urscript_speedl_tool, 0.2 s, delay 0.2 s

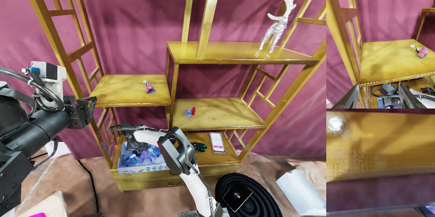R -132 690 465, -3 93 37, 100 -1 10, 72. L -219 211 293, 9 15 98, 100 0 -9, 57. Camera 724, 2 63 78, 100 -3 0

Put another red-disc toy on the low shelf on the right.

speedl(in_tool([0.003, 0.001, 0.001, 0.01, 0.03, 0.00]), a=5) # right
rq_move(85) # right
speedl(in_tool([0.000, 0.000, 0.000, 0.00, 0.00, 0.00]), a=5) # left
rq_move(94) # left
